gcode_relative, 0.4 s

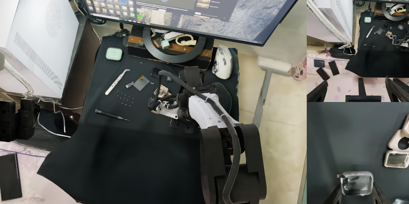R 387 -84 47, 0 14 -99, 99 -16 -2, 44. L 278 250 437, 46 1 -89, 4 -100 0, 92. Camera 173 -28 949, 28 4 -96, 13 -99 0

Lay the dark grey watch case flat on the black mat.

T1 G91 G1 X-3.7 Y-2.3 Z-21.8 A0.5 B-0.1 C3.0 S37.7
